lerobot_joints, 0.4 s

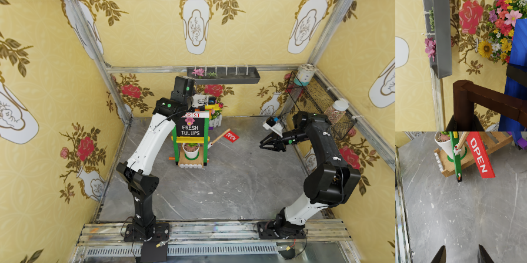R joints -13 95 95 -91 -51 -72, 304 -235 268, 14 78 -61, 87 -39 -29, 31. L joints -31 110 134 -52 -18 78, 467 94 428, 88 -15 -44, -44 2 -90, 16. Camera -140 64 889, 65 0 -76, -1 -100 -1
{"right_j1.pos": -13.4, "right_j2.pos": 95.4, "right_j3.pos": 94.5, "right_j4.pos": -90.6, "right_j5.pos": -51.2, "right_j6.pos": -72.1, "right_grip.pos": 33, "left_j1.pos": -31.1, "left_j2.pos": 109.6, "left_j3.pos": 134.1, "left_j4.pos": -51.8, "left_j5.pos": -18.0, "left_j6.pos": 77.8, "left_grip.pos": 17}

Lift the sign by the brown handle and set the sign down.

{"right_j1.pos": -13.4, "right_j2.pos": 95.4, "right_j3.pos": 94.5, "right_j4.pos": -90.6, "right_j5.pos": -51.2, "right_j6.pos": -72.1, "right_grip.pos": 34, "left_j1.pos": -32.0, "left_j2.pos": 105.4, "left_j3.pos": 133.5, "left_j4.pos": -51.9, "left_j5.pos": -20.3, "left_j6.pos": 76.0, "left_grip.pos": 0}
